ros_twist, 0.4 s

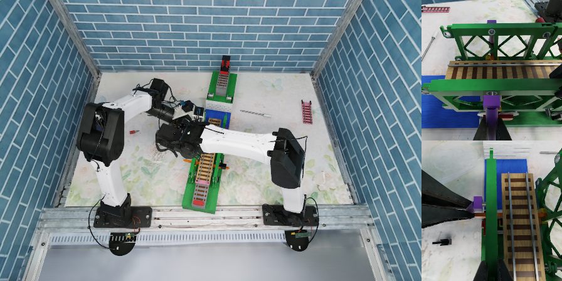R 251 35 162, 64 -12 -76, -19 -98 -1, 11. L 322 57 134, -16 -85 -49, -98 18 -1, 9. Camera -171 13 890, 49 -3 -87, -1 -100 2

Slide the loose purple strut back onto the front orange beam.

right_twist: {linear: {x: 0.000, y: 0.000, z: 0.000}, angular: {x: 0.00, y: 0.00, z: 0.00}}
right_gripper: {position: 0.000}
left_twist: {linear: {x: -0.005, y: -0.013, z: -0.001}, angular: {x: 0.00, y: 0.00, z: 0.00}}
left_gripper: {position: 0.000}
